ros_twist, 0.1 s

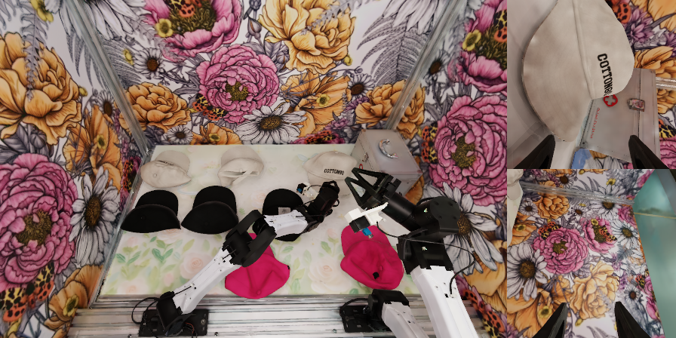R 250 -195 380, 66 73 16, -20 -4 98, 47. L 441 -254 57, 80 -52 -30, 25 -17 95, 70. Camera -133 58 866, 65 0 -76, -2 -100 -1

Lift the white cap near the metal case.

right_twist: {linear: {x: 0.000, y: 0.000, z: 0.000}, angular: {x: 0.00, y: 0.00, z: 0.00}}
right_gripper: {position: 0.048}
left_twist: {linear: {x: 0.000, y: 0.000, z: 0.000}, angular: {x: 0.00, y: 0.00, z: 0.00}}
left_gripper: {position: 0.070}
